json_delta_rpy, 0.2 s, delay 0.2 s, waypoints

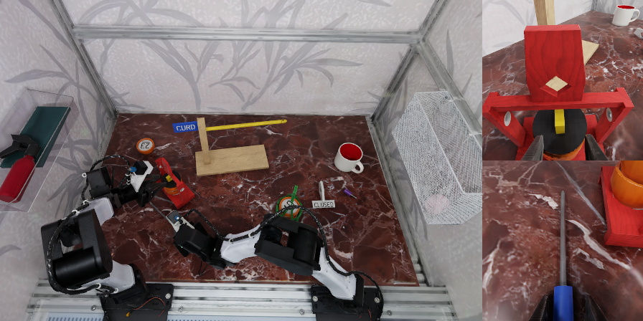R 206 213 14, 55 62 -55, 75 -66 0, 33. L 330 279 125, 61 -71 -35, -76 -65 -1, 36. Camera -146 6 945, 57 0 -82, 2 -100 1

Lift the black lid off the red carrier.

{"right": {"position": {"x": -5.0, "y": -0.1, "z": 10.0}, "rotation": {"roll": -0.1, "pitch": 0.0, "yaw": -0.1}, "grip": 0.36}, "left": {"position": {"x": 24.4, "y": -21.6, "z": -18.0}, "rotation": {"roll": -0.7, "pitch": 0.5, "yaw": 2.6}}}
